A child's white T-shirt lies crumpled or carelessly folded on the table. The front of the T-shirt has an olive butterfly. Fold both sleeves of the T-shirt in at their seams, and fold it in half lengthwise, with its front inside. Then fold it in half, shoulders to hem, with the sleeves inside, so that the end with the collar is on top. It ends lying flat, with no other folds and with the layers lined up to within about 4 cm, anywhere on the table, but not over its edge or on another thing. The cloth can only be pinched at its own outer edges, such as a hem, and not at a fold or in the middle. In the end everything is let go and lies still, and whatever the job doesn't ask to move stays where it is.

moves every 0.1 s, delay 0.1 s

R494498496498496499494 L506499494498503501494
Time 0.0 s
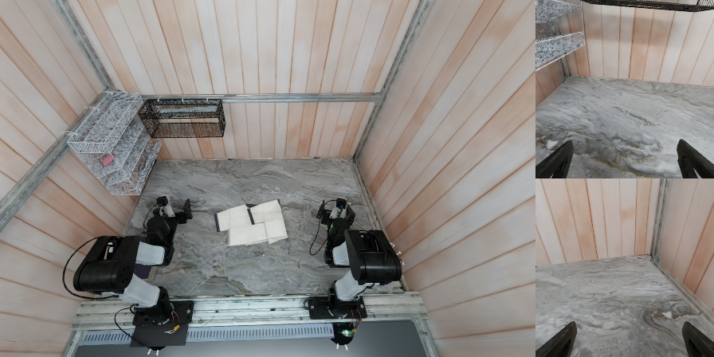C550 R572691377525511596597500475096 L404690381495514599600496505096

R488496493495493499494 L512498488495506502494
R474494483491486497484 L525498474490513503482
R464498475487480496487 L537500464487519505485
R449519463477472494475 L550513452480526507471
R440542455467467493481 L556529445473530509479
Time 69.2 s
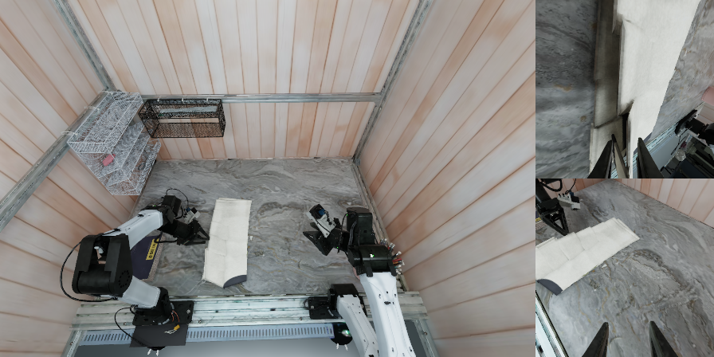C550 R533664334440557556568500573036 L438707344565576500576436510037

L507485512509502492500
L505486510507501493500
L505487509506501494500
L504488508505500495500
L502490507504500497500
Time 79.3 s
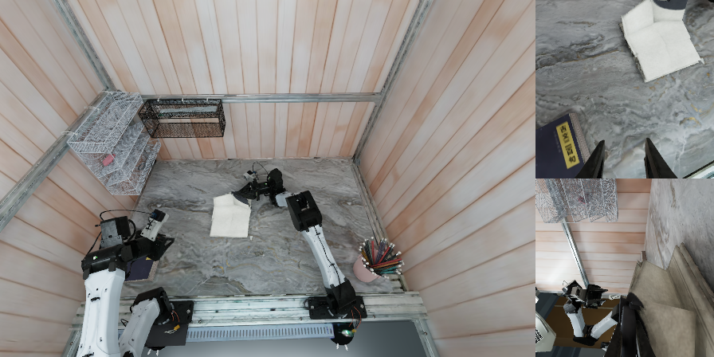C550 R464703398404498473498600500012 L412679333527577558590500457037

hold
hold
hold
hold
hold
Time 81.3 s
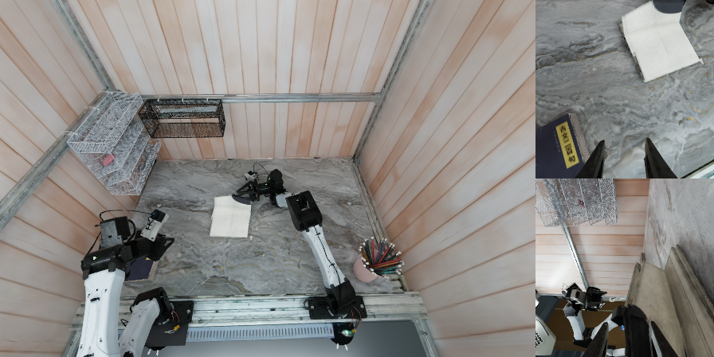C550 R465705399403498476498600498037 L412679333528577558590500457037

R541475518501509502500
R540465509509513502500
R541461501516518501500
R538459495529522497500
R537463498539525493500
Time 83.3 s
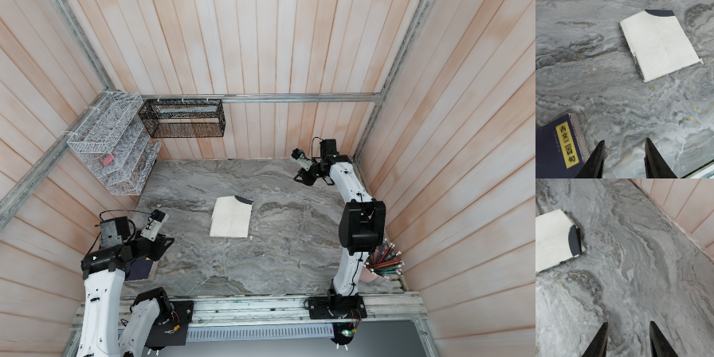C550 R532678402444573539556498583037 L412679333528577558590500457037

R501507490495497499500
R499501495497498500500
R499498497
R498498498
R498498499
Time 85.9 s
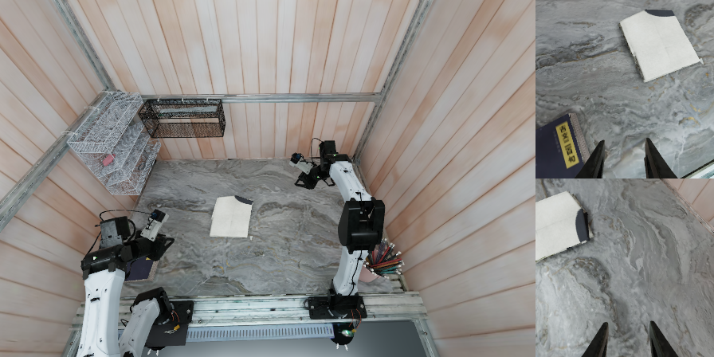C550 R532681399445577533552501585037 L412679333528577558590500457037

done
